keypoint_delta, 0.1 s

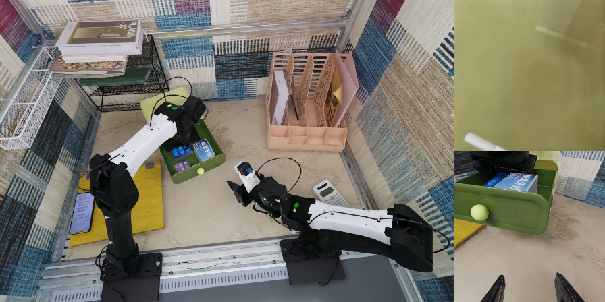R 14 727 368, -65 32 69, 73 -1 69, 50. L -194 725 516, -26 91 33, 88 9 46, 83. Camera 901, -2 84 55, 100 2 0

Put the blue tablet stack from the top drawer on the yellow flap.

R500500500497500497503500503 L497493495498497503506502507
